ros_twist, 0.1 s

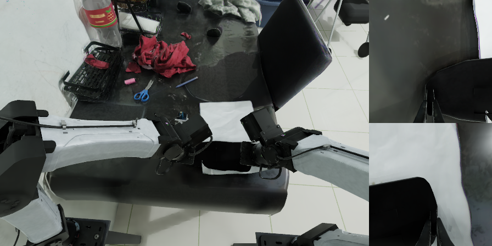R 252 -211 37, 32 -3 -95, -8 -100 0, 9. L 253 19 31, 33 -4 -94, -10 -99 0, 8. Camera 3 -30 615, 53 6 -84, 7 -100 -3

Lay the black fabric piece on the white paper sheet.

right_twist: {linear: {x: 0.000, y: 0.000, z: 0.000}, angular: {x: 0.00, y: 0.00, z: 0.00}}
right_gripper: {position: 0.022}
left_twist: {linear: {x: 0.000, y: 0.000, z: 0.000}, angular: {x: 0.00, y: 0.00, z: 0.00}}
left_gripper: {position: 0.046}
